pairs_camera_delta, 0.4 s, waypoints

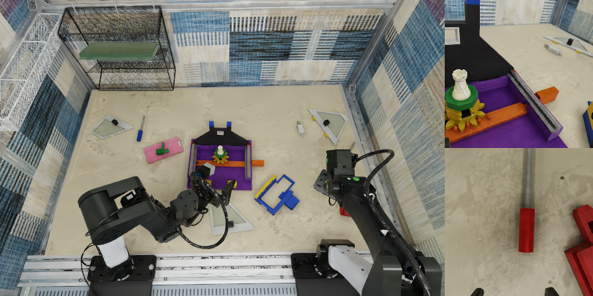R 352 125 871, 26 12 96, 83 47 -28, 41. L -6 91 867, 58 -61 55, 81 37 -44, 92. Camera 898, -2 -51 -86

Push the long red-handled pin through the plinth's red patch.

R: position x=+10 y=+1 z=-3 rotation rx=+1.6 ry=+3.3 rz=+1.0 grip=+1 | L: grip=+1
